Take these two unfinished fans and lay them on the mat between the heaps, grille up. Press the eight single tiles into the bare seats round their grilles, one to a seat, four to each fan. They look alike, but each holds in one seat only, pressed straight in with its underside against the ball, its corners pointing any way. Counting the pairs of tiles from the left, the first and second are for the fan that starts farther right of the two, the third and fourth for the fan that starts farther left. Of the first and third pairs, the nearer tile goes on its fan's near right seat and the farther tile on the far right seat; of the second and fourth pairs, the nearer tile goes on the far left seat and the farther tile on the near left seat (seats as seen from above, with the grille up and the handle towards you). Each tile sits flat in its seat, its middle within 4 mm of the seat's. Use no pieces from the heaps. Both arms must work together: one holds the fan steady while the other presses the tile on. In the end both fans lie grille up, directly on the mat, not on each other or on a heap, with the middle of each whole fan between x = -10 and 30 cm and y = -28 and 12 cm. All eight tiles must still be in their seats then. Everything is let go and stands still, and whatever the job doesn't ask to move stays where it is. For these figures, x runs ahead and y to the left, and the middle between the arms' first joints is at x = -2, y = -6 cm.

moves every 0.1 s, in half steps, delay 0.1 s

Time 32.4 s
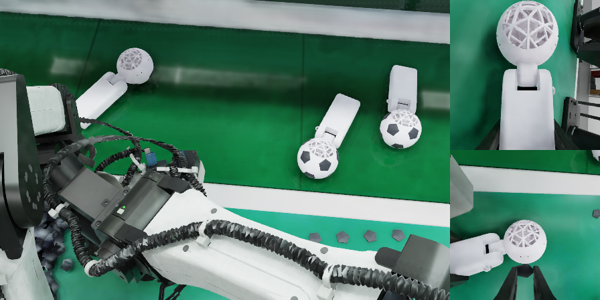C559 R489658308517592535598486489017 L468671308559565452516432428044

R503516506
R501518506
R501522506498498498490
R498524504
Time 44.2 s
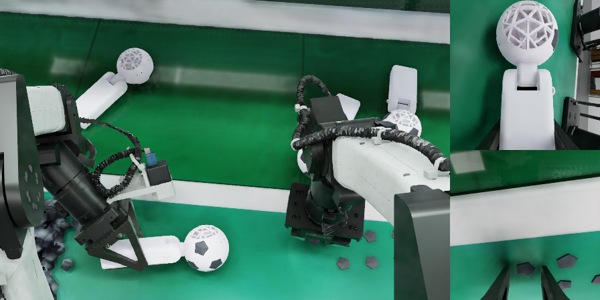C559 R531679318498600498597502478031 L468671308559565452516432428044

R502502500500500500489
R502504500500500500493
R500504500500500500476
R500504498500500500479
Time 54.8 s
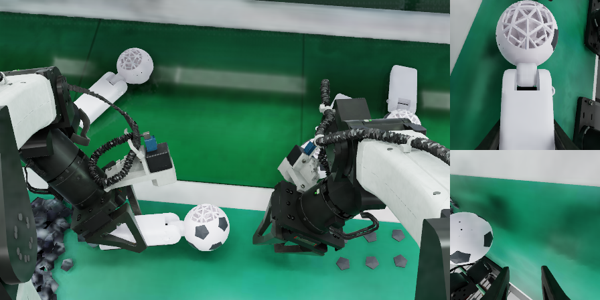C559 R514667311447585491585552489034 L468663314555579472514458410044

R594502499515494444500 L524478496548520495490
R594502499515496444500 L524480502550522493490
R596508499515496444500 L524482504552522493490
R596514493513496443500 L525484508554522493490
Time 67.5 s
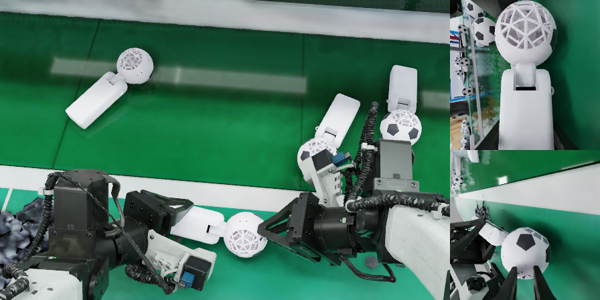C559 R510666316423560523560580492017 L483667325562556555477580444044

R498502500502498500518
R498502500502498500518
R500502500502498500515
R500502498
hold
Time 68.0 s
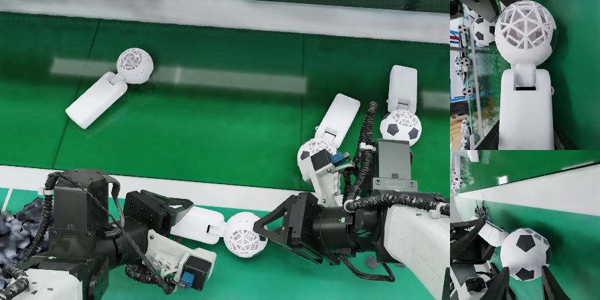C559 R510666316423560523560580493034 L483667325562556555477580444044

hold
R506498495500502500500
R510494495
R521484490496510500500
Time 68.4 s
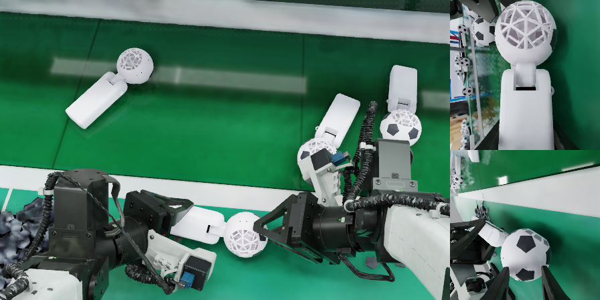C559 R510666317423560523560580493034 L483667325562556555477580444044

R531474485496514500500
R541468484495510494500
R540468480495502488500
R542480482491492473500
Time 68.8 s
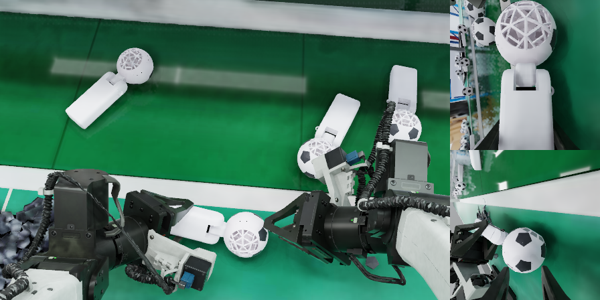C559 R515663317425560527561579491034 L483667325562556555477580444044

R549490483488486461500
R553506483485484451500
R556522479481482448500
R556538477477482446500
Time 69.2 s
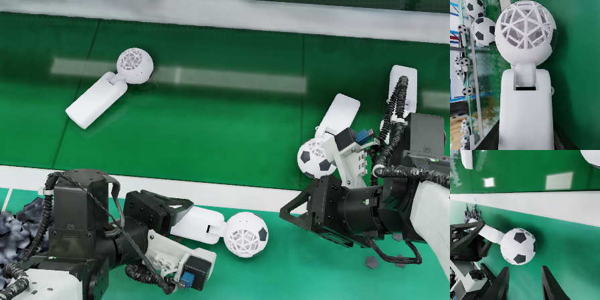C559 R522660320436573523575566497034 L483667325562556555477580444044

R558540476477482444500
R556536479479482444500
R556532480480480444500
R559532482480482442500
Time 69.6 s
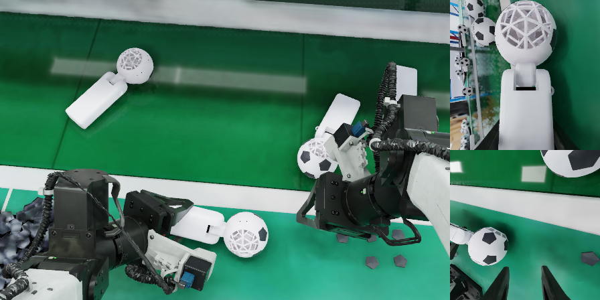C559 R528665320454588514589546501034 L483667325562556555477580444044

R561534482480482442500
R561534482480482442500
R563532484482482441500
R559528484483484445500
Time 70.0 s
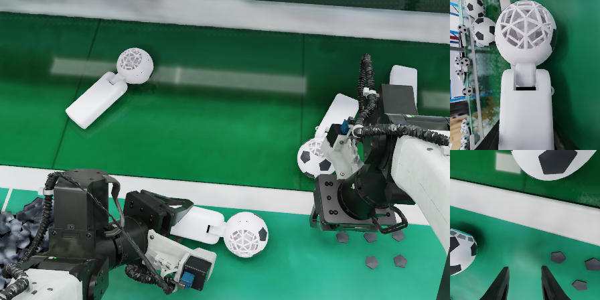C559 R535670321476597506597523509034 L483667325562556555477580444044

R553524485485486451500
R549520487488492463500
R545516490489496473500
R535510493492498481500
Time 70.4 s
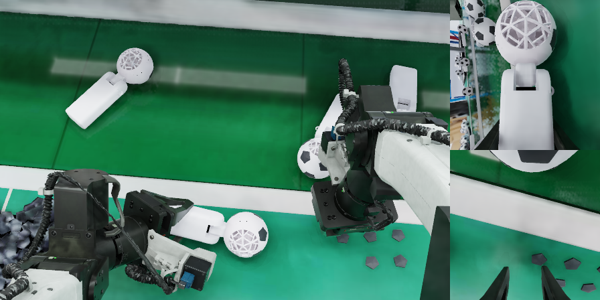C559 R539674320491600501599508515034 L483667325562556555477580444044

R527504493495500486500
R522500496497500488500
R520498496497502490500
R520498496497502490500
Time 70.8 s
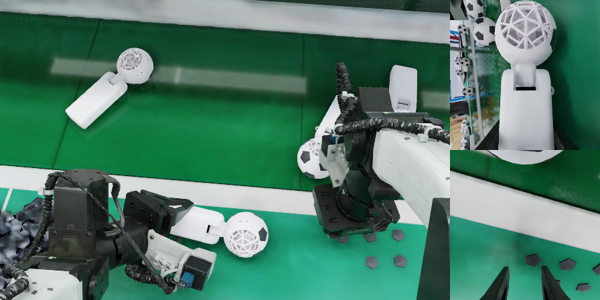C559 R540675320493600499599507516034 L483667325562556555477580444044

R520498496497502490500
R516498496497502492500
R512498495497502494500
R507500493
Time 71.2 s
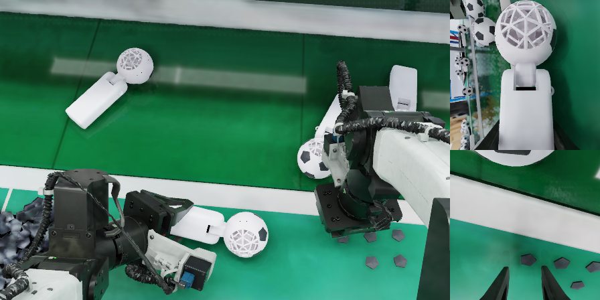C559 R542674320497600500599503516034 L483667325562556555477580444044

R505500493
R501500492
R499500492
R497502492
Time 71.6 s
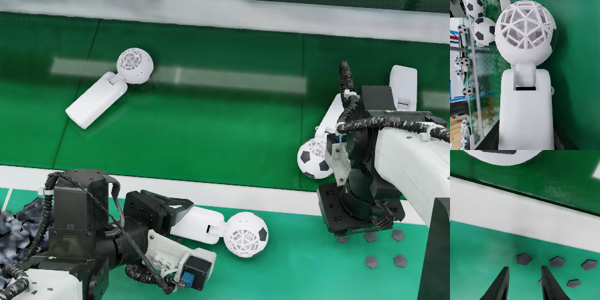C559 R543674320498600500599502515034 L483667325562556555477580444044

R497502494
R498502496
hold
hold
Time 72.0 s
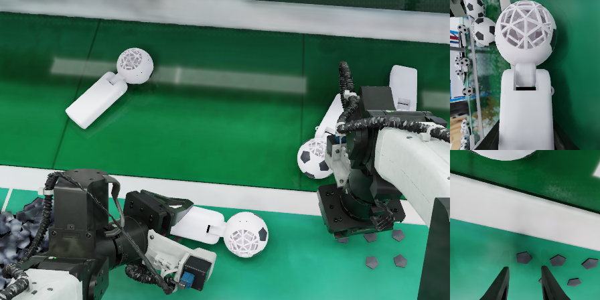C559 R543674320498600499599502515034 L483667325562556555477580444044

hold
R498508498
R498514498
R498520498498502502500
R498518498
R498520500
R498522502
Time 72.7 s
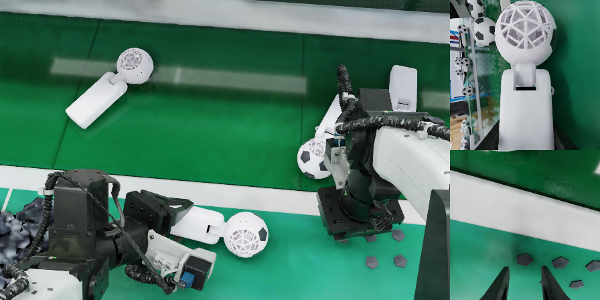C559 R542676319498600496599503515034 L483667325562556555477580444044

R498524502
R498526500
R498522498
R498516500
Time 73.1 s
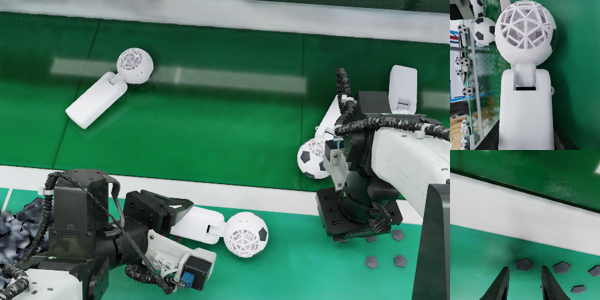C559 R542677319498600496599503515034 L483667325562556555477580444044

R498514500
R498512500
R498512500
R498510500
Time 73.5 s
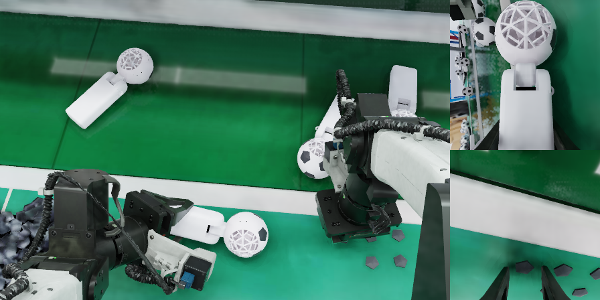C559 R542678319498600497599502515034 L483667325562556555477580444044

R500506502
R500504500
R500504500
R500504498502502500492
R500504498502502500492
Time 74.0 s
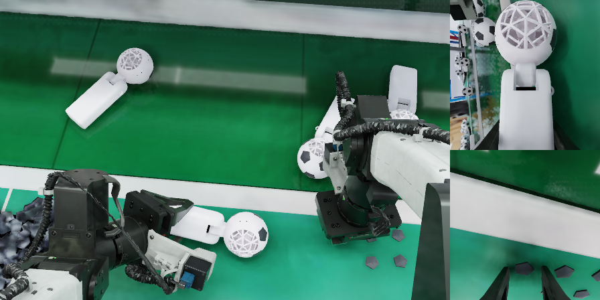C559 R543679319498600497599502515031 L483667325562556555477580444044

R498504498500500502489
R498504498500500502493
R498504496500500500476
R498504496500500500479
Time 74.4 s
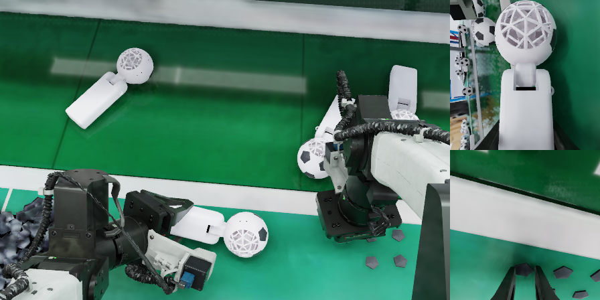C559 R543679319498600498599502515017 L483667325562556555477580444044

R498504496500500500483
R498504496500500500483
R497504494498500500483
R497494494
R497482494
R498456498498504500490
R498432498498506498490
R492392499493512495490
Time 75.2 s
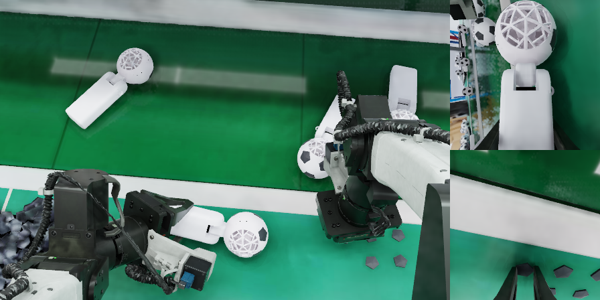C559 R543677319498600496599502514017 L483667325562556555477580444044

R486360501491516491490
R449368497489518489490
R414392484483520488490
R387430471477522486490
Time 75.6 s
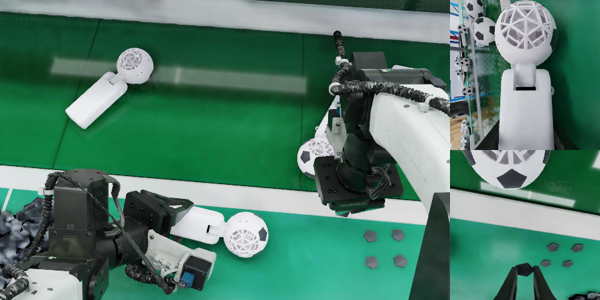C559 R536661324500600496600500507017 L483667325562556555477580444044

R382456469474528484490
R385476475472532483490
R387480477474534480490
R404480481478532484490
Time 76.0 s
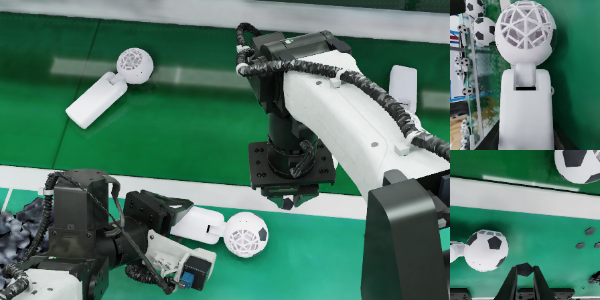C559 R515658324505599486600494500017 L483667325562556555477580444044

R417484478481528486490
R455492472483524490490
R481500470485518491490
R497496472489510493490
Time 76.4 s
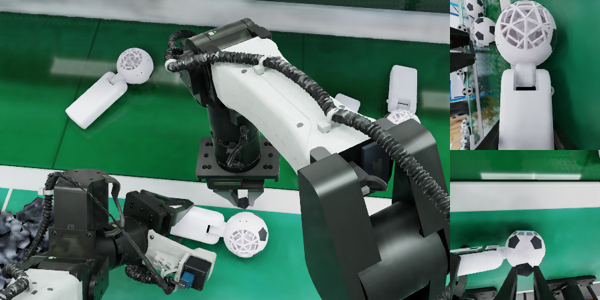C559 R504659323508598480599490489017 L483667325562556555477580444044

R502490476491506495490
R502490476489502495490
R502490476489500495490
R502490476489500495490
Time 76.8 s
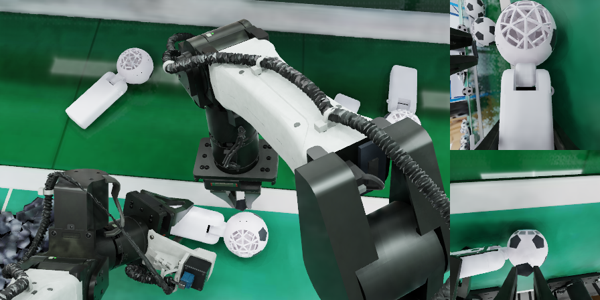C559 R504659323508598480599490487017 L483667325562556555477580444044

R502490476489500495490
R500492480492500497490
R501494486494500497490
R499494494
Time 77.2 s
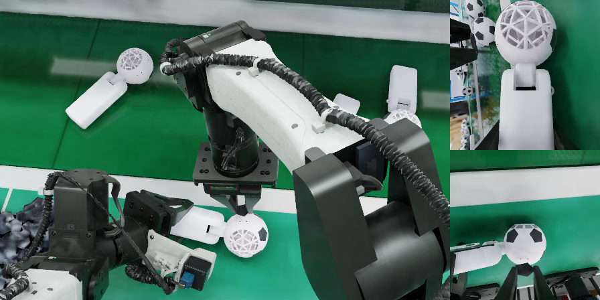C559 R504658320510597477598487487017 L483667325562556555477580444044

R498496500
R498496504
R498498504
hold
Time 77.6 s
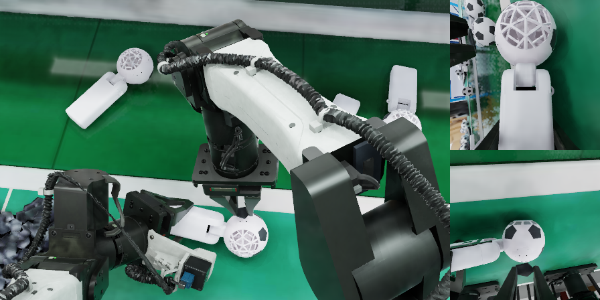C559 R504658320511596475598486487017 L483667325562556555477580444044

hold
R500504500504500502490
R500508498
R500514496506500501490
R501518492506500503490
R499518494506500503490
R498512500506500503490
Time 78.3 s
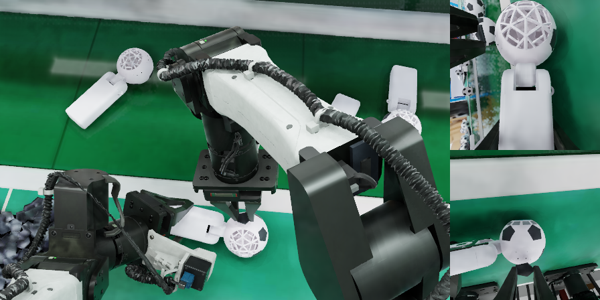C559 R505661318512596473598484488018 L483667325562556555477580444044

R497506506508500503490
R496506504506500503490
R498506504506500503490
R498506504506500503490
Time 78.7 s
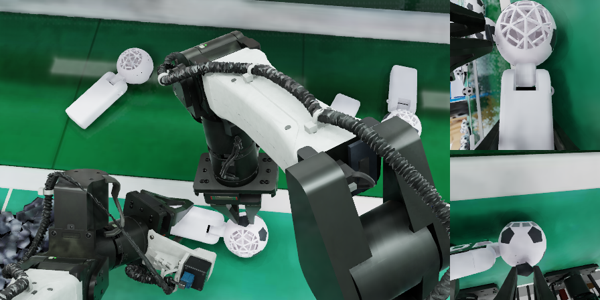C559 R505661318512596474598485488018 L483667325562556555477580444044

R498506504506500503490
R498504502506500503490
R498504502506500503490
R498502502506500503490
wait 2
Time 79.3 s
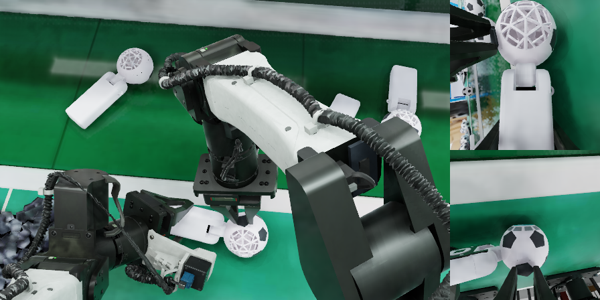C559 R504663319511596475598486487018 L483667325562556555477580444044

R500492500
R500490500
R500490500
R500490500
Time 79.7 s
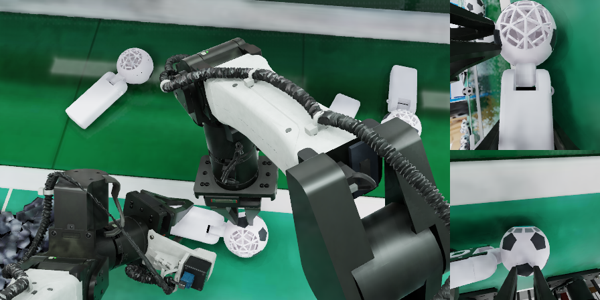C559 R505663319510597476598486487018 L483667325562556555477580444044

R500492500
R500494500
hold
hold
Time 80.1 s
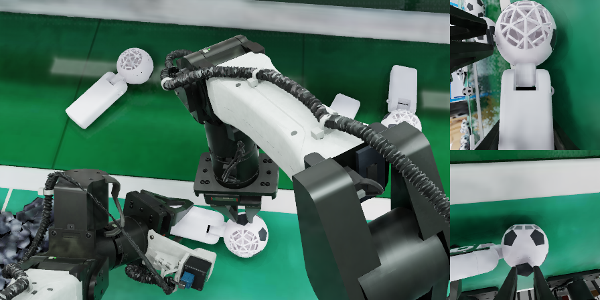C559 R504661319510597478598487487018 L483667325562556555477580444044

hold
hold
hold
hold
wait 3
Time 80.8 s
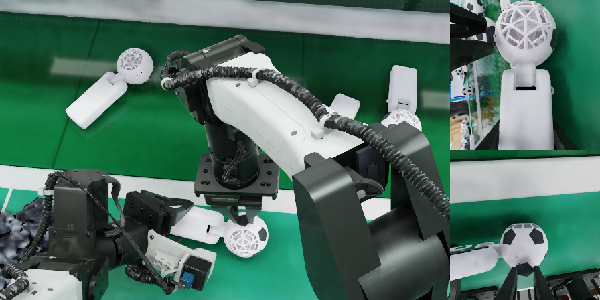C559 R505661319510597477598487487018 L483667325562556555477580444044

R498504502
R500506500
R500506500
R500506500
R500510500496500498490
R502512500
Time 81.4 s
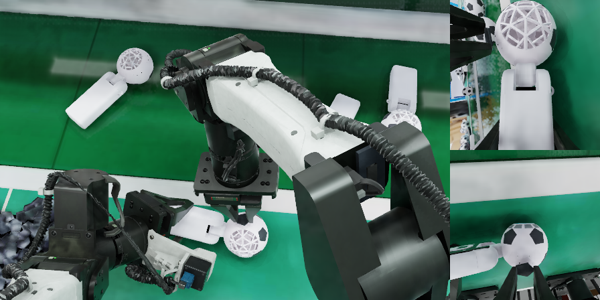C559 R504661319510597477598487487018 L483667325562556555477580444044

R502514498496500496490
R504514496494500497490
R502512496
R502512496
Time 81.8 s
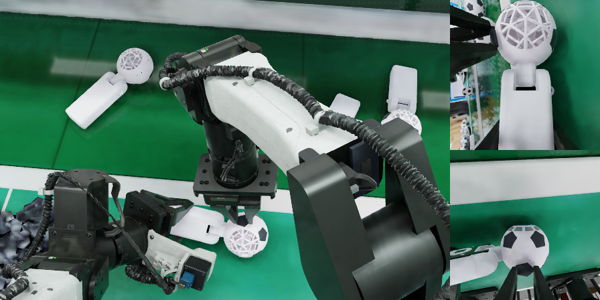C559 R504663319511596475598486487018 L483667325562556555477580444044

R502508498
hold
R502504498
R502504498
R502504498
R502504498
R502504498
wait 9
R502502500500500500514
R502502498500500500507
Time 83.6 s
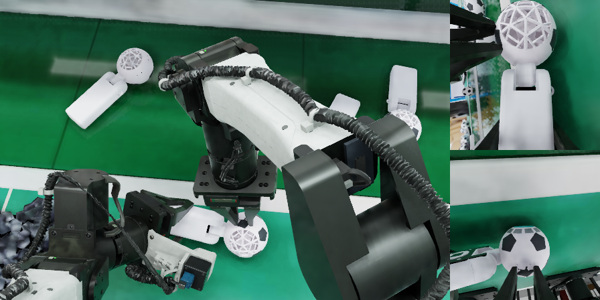C559 R505663319511596474598485487018 L483667325562556555477580444044

R502502498500500500505
hold
hold
hold
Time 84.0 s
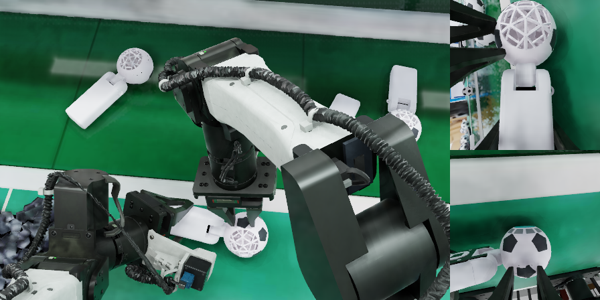C559 R504664318511596474598485487024 L483667325562556555477580444044

hold
R502494502504500500500
R500488502506500501500
R499472506513500505500
R497458510519500508500
R511434515521502508509
R528410517521504510509
R526412520521504508506
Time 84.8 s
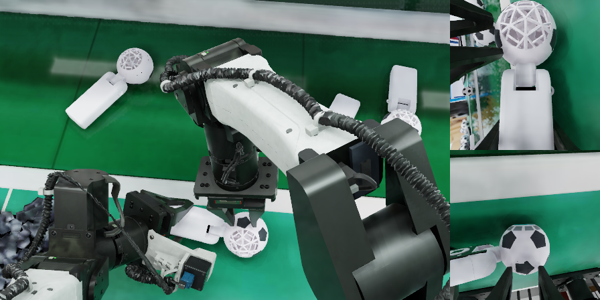C559 R505661318509597476598487486032 L483667325562556555477580444044

R549430511521504508500
R564454502521504508500
R580470492521502506500
R586480496523502506500 L500484498
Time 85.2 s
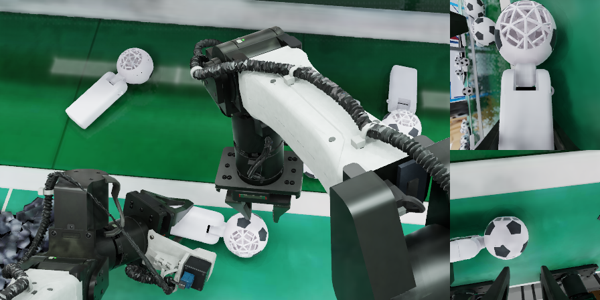C559 R515657315506597477597489480033 L483667325562556555477580444044

R581484508527500507500 L500466496498500498490
R580486514529498507500 L500452496496500498490
R580492514531498507500 L503446490487500495490
R582496516533498505500 L507442485481500490490
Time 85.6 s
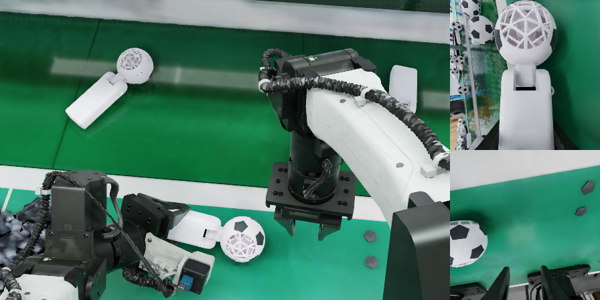C559 R528658311502598479597493475033 L481667322558562552475575439044

R578500517533498505500 L511436485481500486490
R574512521532496503500 L513436487480500482490
R571524523532496501500 L515434491482498480490
R565532526532496501500 L516430498486498477490
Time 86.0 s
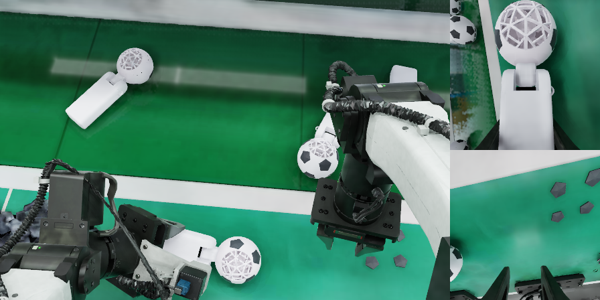C559 R540664307498598483596497471033 L480668313556574537474558423044

R563538530534496501500 L518428504490496475490
R562540536536496499500 L521428508491496473490
R558542539536496499500 L525430508491496471490
R541520548534494497500 L526436501485494469490
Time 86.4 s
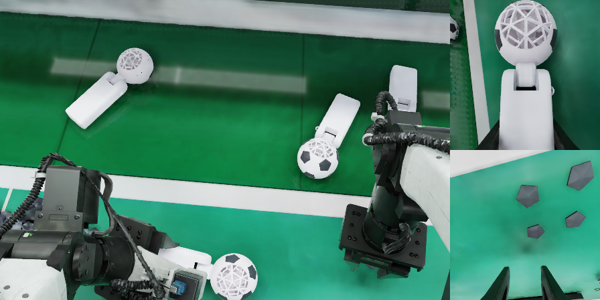C559 R549674303495599486595500468033 L478668307555579526476545414044

R525498554532492497500 L528442495479492468490
R513484555528492495500 L527450489473490466490
R511482547524494496500 L527456485471488467490
R510480541522496496500 L527460489473488466490
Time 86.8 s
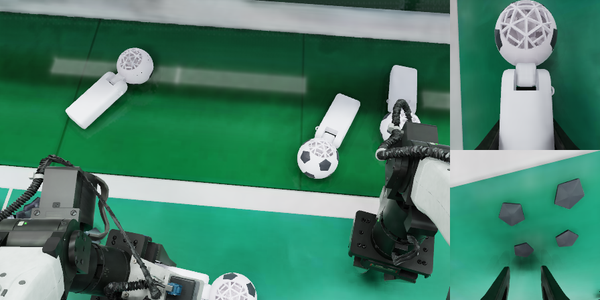C559 R551676304496599491595501469033 L477669298556582510480525405044

R508480537520496498500 L528460497479488468490
R507480533518498498500 L529460507485488469490
R507482527514498499500 L530462515491488471490
R506486522510500499500 L528464521497488470490
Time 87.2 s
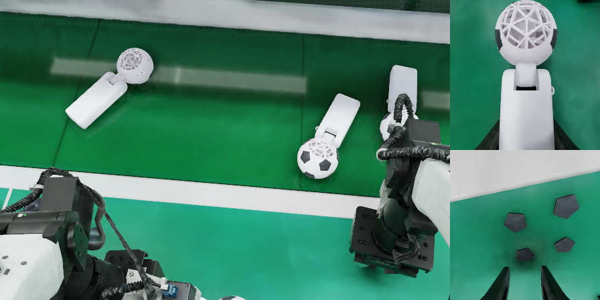C559 R552675307497600496596502471033 L477671291558581496483507402044

R504490516506500499500 L527466528499488472490
R503492512 L527468528501488472490
R501494508 L527470528501490474490
R500496504 L527472526503488474490
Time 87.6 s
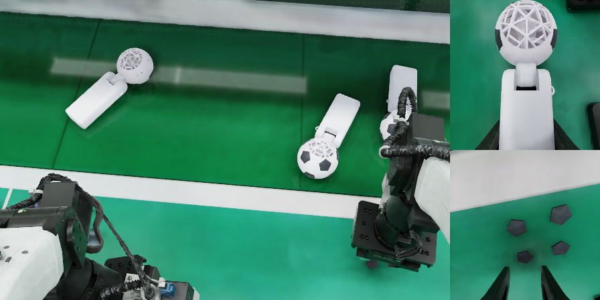C559 R552674309497600499596502471033 L477671288559580491485500401044

L527474526501488474490
L527472530506488475490
L527472534508490475490
L528470536512490475490
